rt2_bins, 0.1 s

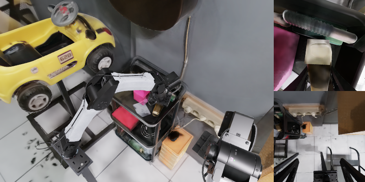R 278 -221 300, 47 -2 -88, -3 -100 1, 95. L 479 124 40, 32 7 -94, 28 -96 3, 48. Camera -34 -174 862, 46 42 -78, 67 -74 0

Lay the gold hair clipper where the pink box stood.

0 128 128 128 128 128 128 0 128 128 128 128 128 128 167
